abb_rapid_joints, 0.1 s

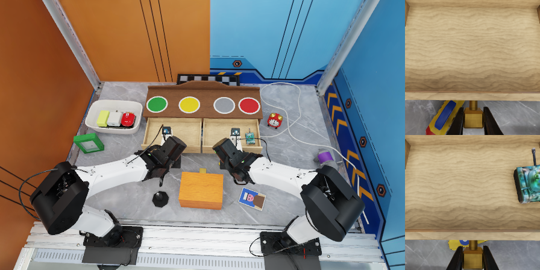R joints 45 87 46 -17 27 38, 299 -109 83, 65 1 -76, 1 -100 -1, 23. L joints -44 84 44 -18 -27 -36, 297 130 83, 64 1 -76, 1 -100 -1, 23. Camera -134 -26 905, 54 4 -84, 4 -100 -2
T_ROB_R: MoveAbsJ [44.7,87.4,46.4,-17.4,26.9,37.7], vmax, fine, tool0;
T_ROB_R: g_MoveTo 22.9;
T_ROB_L: MoveAbsJ [-43.8,83.8,44.0,-18.4,-26.8,-36.4], vmax, fine, tool0;
T_ROB_L: g_MoveTo 23.0;

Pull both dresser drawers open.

T_ROB_R: MoveAbsJ [46.1,85.4,45.1,-19.2,28.1,39.3], vmax, fine, tool0;
T_ROB_R: g_MoveTo 44.0;
T_ROB_L: MoveAbsJ [-45.5,82.2,43.4,-21.1,-27.9,-38.5], vmax, fine, tool0;
T_ROB_L: g_MoveTo 43.8;
